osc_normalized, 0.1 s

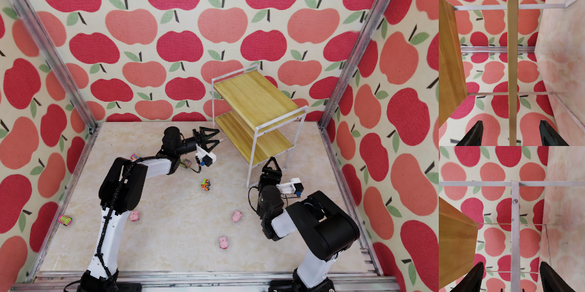R 384 -239 161, 97 -25 1, 1 0 -100, 63. L 528 -39 158, 36 -93 0, -1 0 -100, 62. Camera -110 -40 890, 63 -1 -78, -2 -100 0

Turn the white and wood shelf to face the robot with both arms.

[0.038, -0.015, 0.000, -0.001, 0.000, 0.006, -0.21, 0.013, -0.039, 0.000, 0.000, 0.000, 0.000, -0.16]
